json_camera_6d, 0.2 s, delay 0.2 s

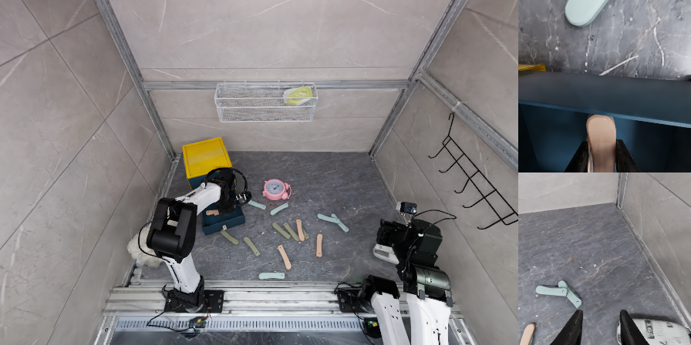R 430 170 700, 22 -31 92, 97 19 -17, 33. L -143 164 947, 1 46 89, 33 84 -43, 22. Camera 875, -1 -65 -76
{"right": {"position": [0.430, 0.170, 0.700], "rotation": [0.122, -0.933, -0.339, 0.967, 0.189, -0.173], "gripper": 0.033}, "left": {"position": [-0.143, 0.164, 0.947], "rotation": [0.942, -0.300, 0.149, 0.335, 0.838, -0.432], "gripper": 0.022}}

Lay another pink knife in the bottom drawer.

{"right": {"position": [0.430, 0.170, 0.700], "rotation": [0.122, -0.933, -0.339, 0.967, 0.189, -0.173], "gripper": 0.033}, "left": {"position": [-0.143, 0.162, 0.946], "rotation": [0.941, -0.305, 0.144, 0.337, 0.839, -0.427], "gripper": 0.012}}
